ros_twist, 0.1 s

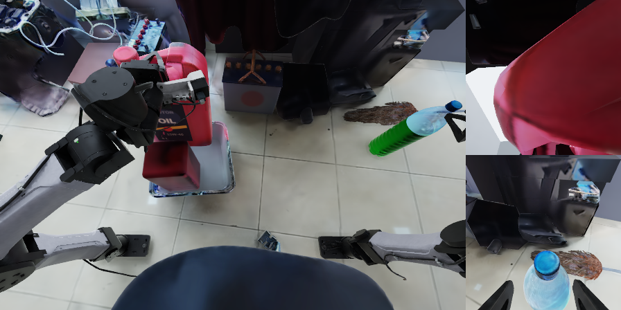R 351 -623 312, 90 24 -36, 26 -97 -2, 64. L 386 162 459, 100 -2 -6, -6 5 -100, 13. Camera 53 -2 749, 37 1 -93, 1 -100 -1

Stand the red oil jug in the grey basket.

right_twist: {linear: {x: 0.000, y: 0.000, z: 0.000}, angular: {x: 0.00, y: 0.00, z: 0.00}}
right_gripper: {position: 0.063}
left_twist: {linear: {x: -0.002, y: -0.004, z: -0.003}, angular: {x: 0.00, y: 0.00, z: 0.00}}
left_gripper: {position: 0.000}
